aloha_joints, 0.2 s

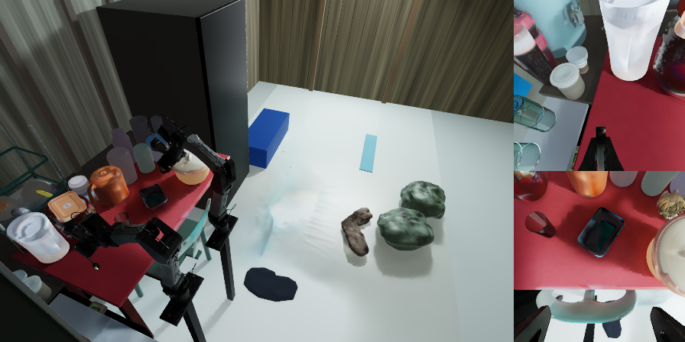R joints -13 76 99 -83 -6 -11, 275 -222 325, 51 -1 -86, 0 -100 1, 92. L joints 0 82 54 -6 -17 -2, 422 229 194, 79 29 -54, 25 -96 -14, 8. Camera -483 551 1176, 28 -69 -66, -93 -37 0
[0.001, 1.428, 0.944, -0.108, -0.290, -0.027, 0.09, -0.220, 1.321, 1.727, -1.447, -0.103, -0.188, 1.00]

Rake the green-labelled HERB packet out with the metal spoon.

[-0.022, 1.502, 0.944, -0.019, -0.523, -0.155, 0.03, -0.220, 1.321, 1.727, -1.447, -0.103, -0.188, 1.00]
